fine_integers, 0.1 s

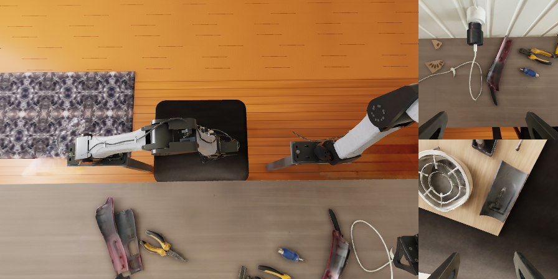R -27 8 -252, 1 -1 -100, -30 95 -1, 62. L 276 442 305, 48 -1 -88, -2 -100 0, 92. Camera 111 -2 841, -19 0 -98, 1 100 0
-2695,835,-25225,-4731,30995,-188,6225,27592,44175,30457,30406,-258,7750,9200

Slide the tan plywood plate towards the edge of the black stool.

-2760,437,-26019,-4740,31054,-80,6212,27588,44173,30461,30406,-258,7751,9200
